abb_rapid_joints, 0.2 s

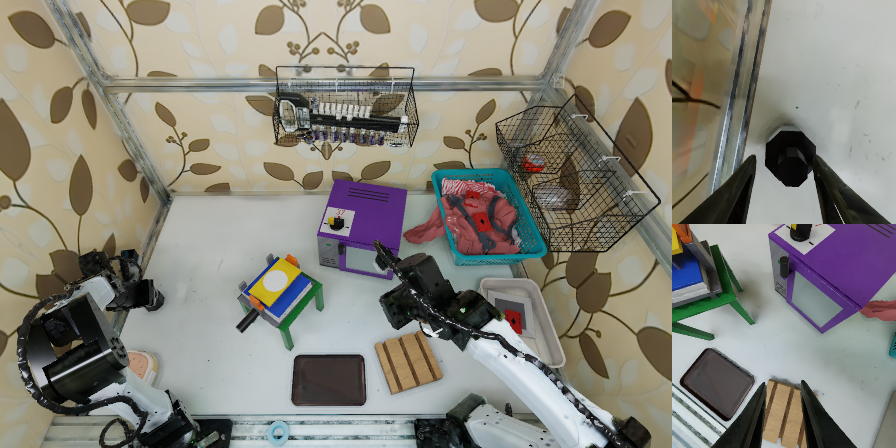R joints 33 59 55 -47 1 1, 241 -150 195, 53 34 -78, 54 -84 0, 32. L joints 35 96 56 -27 10 22, 326 491 50, 43 8 -90, 17 -99 0, 56. Camera -123 -40 907, 63 1 -78, 0 -100 -1
T_ROB_R: MoveAbsJ [33.5,59.2,54.7,-46.9,0.8,0.8], vmax, fine, tool0;
T_ROB_R: g_MoveTo 32.3;
T_ROB_L: MoveAbsJ [34.5,95.9,55.6,-26.6,10.4,21.8], vmax, fine, tool0;
T_ROB_L: g_MoveTo 56.1;

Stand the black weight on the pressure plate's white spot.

T_ROB_R: g_MoveTo 32.7;
T_ROB_L: MoveAbsJ [34.3,96.1,55.7,-26.1,11.9,22.9], vmax, fine, tool0;
T_ROB_L: g_MoveTo 55.9;
